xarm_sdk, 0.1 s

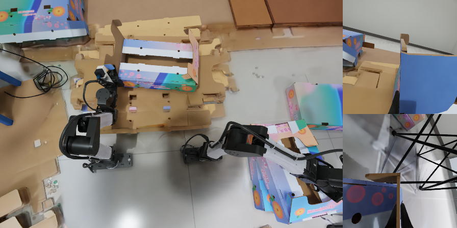R -230 -690 241, -45 -75 -48, -67 -7 74, 3. L 406 179 233, 99 -10 13, -14 -96 26, 3. Camera -151 -29 1017, 36 -6 -93, -8 -100 3
right.set_servo_cartesian([-230.0, -689.6, 241.1, 122.9, -28.1, -48.0])
right.set_gripper_position(26)
left.set_servo_cartesian([406.5, 178.9, 233.5, 62.3, -73.1, 110.7])
left.set_gripper_position(28)

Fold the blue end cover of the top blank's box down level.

right.set_servo_cartesian([-227.7, -687.9, 243.0, 122.5, -27.8, -47.9])
right.set_gripper_position(136)
left.set_servo_cartesian([406.3, 180.6, 235.3, 62.2, -73.2, 111.5])
left.set_gripper_position(0)
